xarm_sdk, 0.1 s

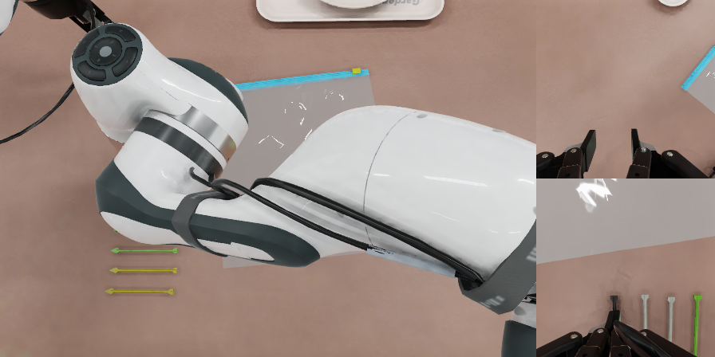R 327 183 22, 5 3 -100, -100 -2 -5, 2. L 498 268 125, 19 -16 -97, -65 -76 0, 40. Camera -1 0 865, 35 3 -94, 3 -100 -2
right.set_servo_cartesian([327.2, 182.6, 22.0, -177.0, 1.5, -89.0])
right.set_gripper_position(19)
left.set_servo_cartesian([497.6, 268.1, 125.1, -179.9, -14.5, -40.6])
left.set_gripper_position(386)

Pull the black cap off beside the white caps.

right.set_servo_cartesian([322.9, 188.2, 15.7, -178.9, 2.1, -89.0])
right.set_gripper_position(0)
left.set_servo_cartesian([498.3, 266.9, 125.4, -179.8, -14.8, -40.6])
left.set_gripper_position(383)
